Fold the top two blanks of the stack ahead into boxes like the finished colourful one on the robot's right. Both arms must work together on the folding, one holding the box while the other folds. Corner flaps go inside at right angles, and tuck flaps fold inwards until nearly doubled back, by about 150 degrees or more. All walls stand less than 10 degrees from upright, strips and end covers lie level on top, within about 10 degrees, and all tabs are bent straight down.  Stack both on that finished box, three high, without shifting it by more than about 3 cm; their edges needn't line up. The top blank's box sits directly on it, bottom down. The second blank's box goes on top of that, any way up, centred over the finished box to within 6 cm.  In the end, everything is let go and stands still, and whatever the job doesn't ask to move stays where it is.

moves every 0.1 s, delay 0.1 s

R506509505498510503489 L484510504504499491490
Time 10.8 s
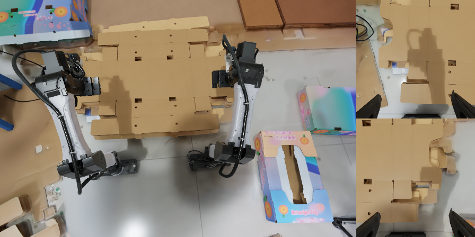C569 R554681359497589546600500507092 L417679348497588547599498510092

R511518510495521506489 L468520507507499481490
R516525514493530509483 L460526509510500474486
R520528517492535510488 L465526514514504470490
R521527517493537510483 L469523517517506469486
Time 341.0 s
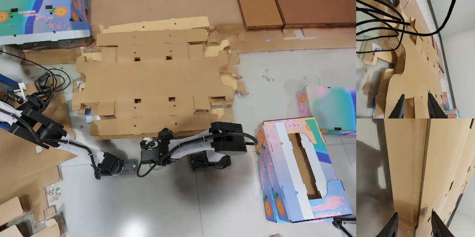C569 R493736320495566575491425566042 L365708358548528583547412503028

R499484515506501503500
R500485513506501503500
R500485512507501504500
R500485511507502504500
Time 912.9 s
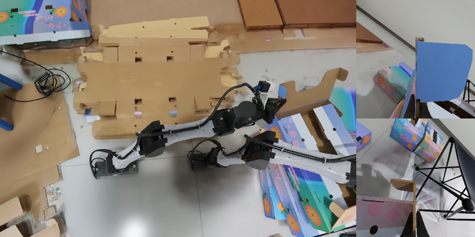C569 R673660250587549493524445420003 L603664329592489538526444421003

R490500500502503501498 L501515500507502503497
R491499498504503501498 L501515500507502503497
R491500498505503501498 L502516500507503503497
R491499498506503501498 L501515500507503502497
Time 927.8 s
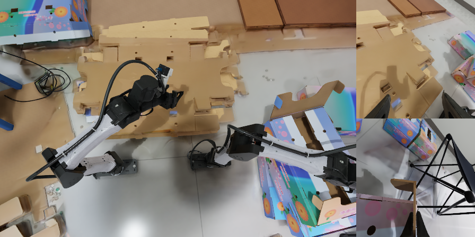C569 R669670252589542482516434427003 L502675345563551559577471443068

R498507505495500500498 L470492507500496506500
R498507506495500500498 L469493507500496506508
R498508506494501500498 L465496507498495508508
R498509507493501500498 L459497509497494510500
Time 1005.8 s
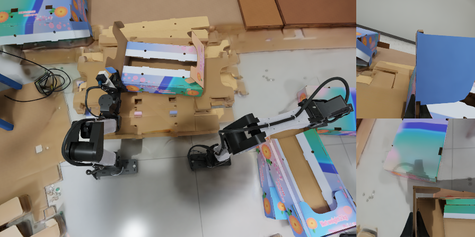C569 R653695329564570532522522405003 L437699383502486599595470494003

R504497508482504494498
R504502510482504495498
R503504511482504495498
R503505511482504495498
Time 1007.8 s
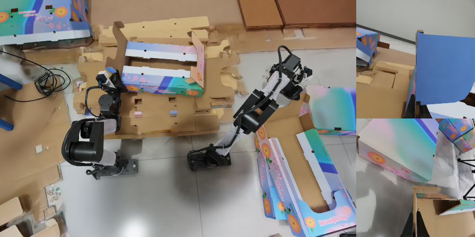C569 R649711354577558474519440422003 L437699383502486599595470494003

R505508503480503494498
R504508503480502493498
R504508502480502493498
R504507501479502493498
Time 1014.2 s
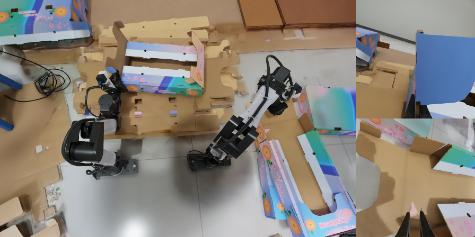C569 R619705332561578486524464410011 L437699383502486599595470494003

R472498467525503515495
R477512474522501514494
R482525481520499513500
R493538495513496510500
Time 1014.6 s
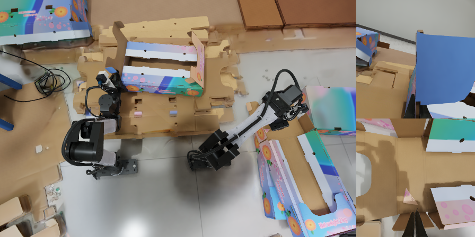C569 R614705318551586499515490402000 L437699383502486599595470494003

R501541505508494506500
R502536509504493504500
R488524503502495504500
R475512498501496503500
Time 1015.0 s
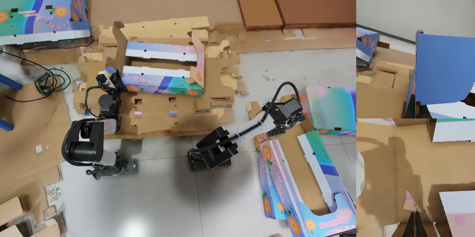C569 R615716318546588507517499401000 L437699383502486599595470494003

R470501497502496501500
R469496496502497500500
R469499497
R468504497
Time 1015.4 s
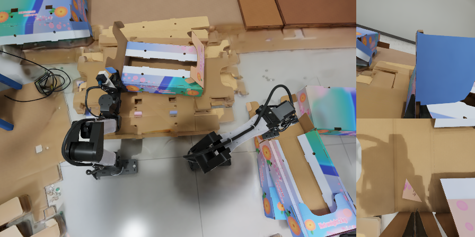C569 R608717317545589509518500402000 L437699383502486599595470494003

R468505495
R470504494
R474506494
R477510495
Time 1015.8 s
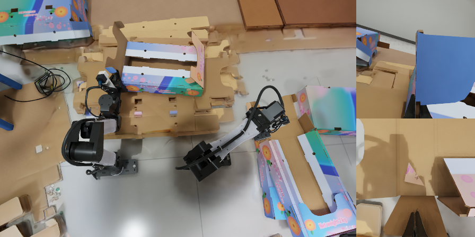C569 R599718316545589510520501402000 L437699383502486599595470494003

R479515495
R480517496
R482518496
R484518496
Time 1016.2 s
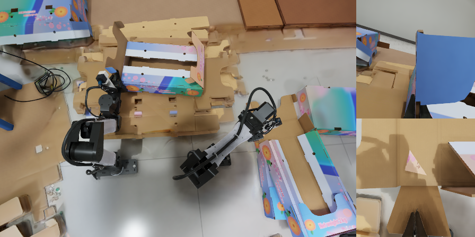C569 R594721315545589510520501402000 L437699383502486599595470494003

R487518497
R490517498
R494511499
R496506498
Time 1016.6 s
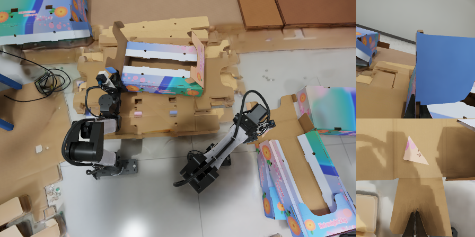C569 R590727315544589509519500402000 L437699383502486599595470494003

R503481499
R508460500
R520442499501498498500
R530440497502497497500
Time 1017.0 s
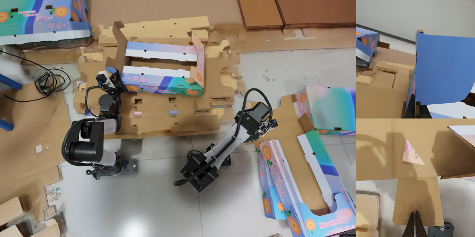C569 R592720314544589508517500401000 L437699383502486599595470494003

R536451488501496498500
R539459484500493499500
R529473484499492499500
R518484488499490498500
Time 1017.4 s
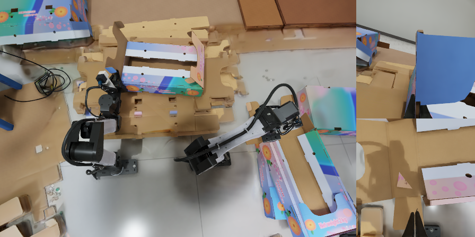C569 R606704309547588505511500401000 L437699383502486599595470494003

R508491492499490498500
R507489494500492496500
R508490497500493496500
R507490497501494496500
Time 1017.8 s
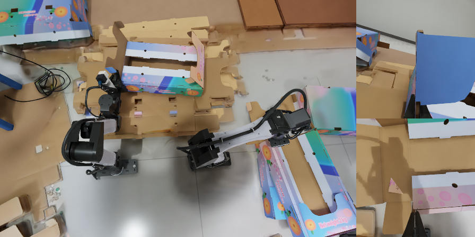C569 R610703304546589504514497401000 L437699383502486599595470494003

R506490498501495496500
R506490498501496496500
R506490499501496496500
R506491498501496496500
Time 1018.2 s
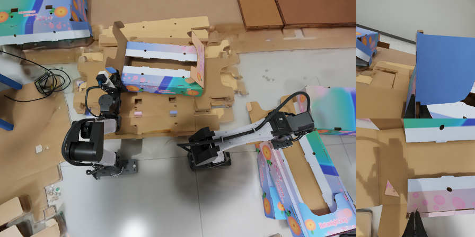C569 R612702302547588504515496401000 L437699383502486599595470494003

R504491500501496497500
R502491502501496497500
R501492504502496497500
R500492504502497497500
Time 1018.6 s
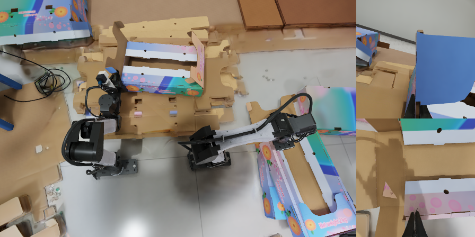C569 R614702301548588504516496401000 L437699383502486599595470494003

R500492504502497497500
R500492503502497498500
R500492503501497497500
R499494502501498498500
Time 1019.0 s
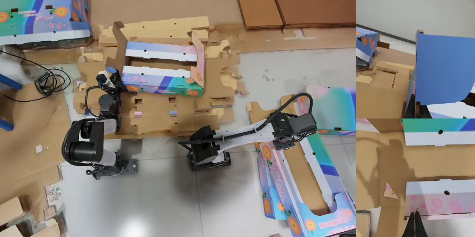C569 R614701301549587505517497402000 L437699383502486599595470494003

R499497501
R499498501
hold
hold
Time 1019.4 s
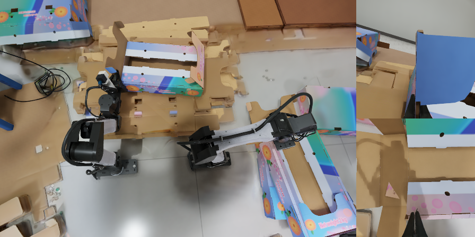C569 R614700302550587507519497402000 L437699383502486599595470494003

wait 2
R508500487498501497500
R516500474497501494500
R520502465496501494500
R518508465495499495500
R518514467495498497500
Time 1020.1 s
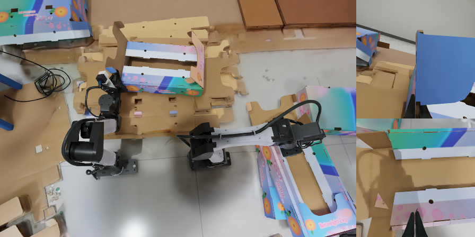C569 R621696293559581503513494401000 L437699383502486599595470494003

R517518468495497498500
R518520468495497499500
R518521468495497500500
R518521469496497500500
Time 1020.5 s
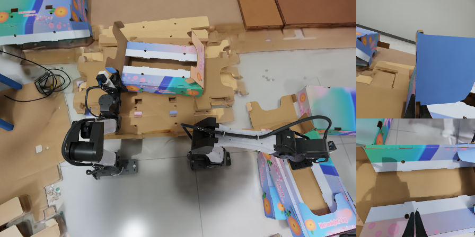C569 R629695280568574497510486401000 L437699383502486599595470494003

R518523469497497500500
R518524469497498500500
R518525470498498500500
R517529470499498501500
